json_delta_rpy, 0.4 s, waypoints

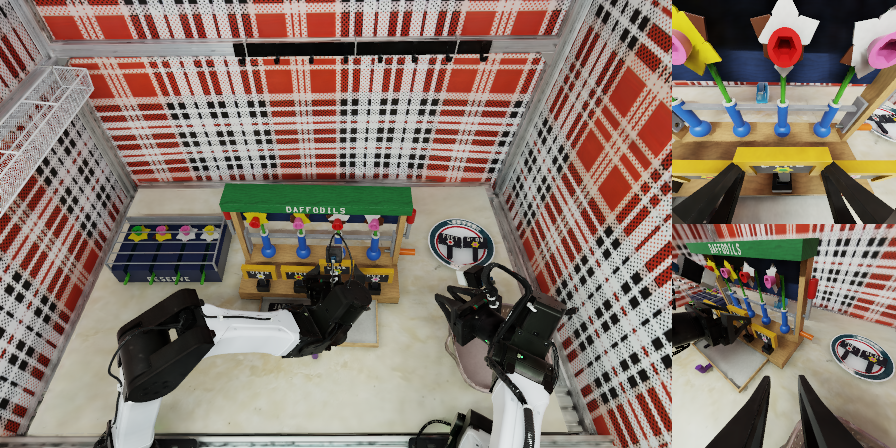R 255 -286 189, 79 51 -34, 53 -85 -2, 30. L 352 -68 136, 95 -5 -32, -5 -100 2, 77. Camera -130 -72 877, 64 1 -77, 0 -100 -1

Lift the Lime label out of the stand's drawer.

{"right": {"rotation": {"roll": 0.0, "pitch": -0.1, "yaw": 0.0}}, "left": {"position": {"x": -3.4, "y": 1.2, "z": -4.7}, "rotation": {"roll": 0.5, "pitch": 0.4, "yaw": -0.6}, "grip": 0.39}}
